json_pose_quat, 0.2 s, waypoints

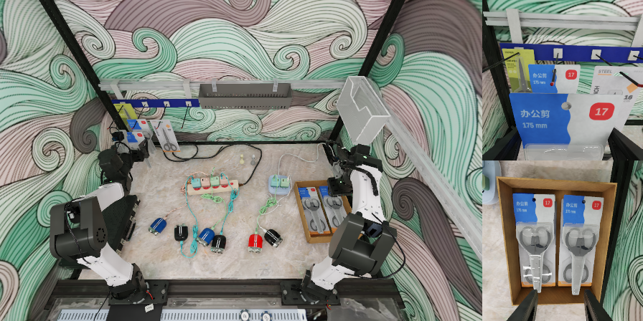R 313 -434 176, 21 -4 -98, 8 -99 6, 46. L 516 390 261, 100 0 -3, 0 -100 3, 84. Camera -108 -69 883, 64 1 -77, 0 -100 -1
{"right": {"position": [0.313, -0.434, 0.176], "rotation": [0.027, 0.993, 0.044, 0.106], "gripper": 0.046}, "left": {"position": [0.516, 0.390, 0.261], "rotation": [0.010, 0.718, 0.009, 0.696], "gripper": 0.084}}

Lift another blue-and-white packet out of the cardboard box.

{"right": {"position": [0.300, -0.432, 0.163], "rotation": [-0.007, 0.998, 0.026, 0.059]}, "left": {"gripper": 0.079}}
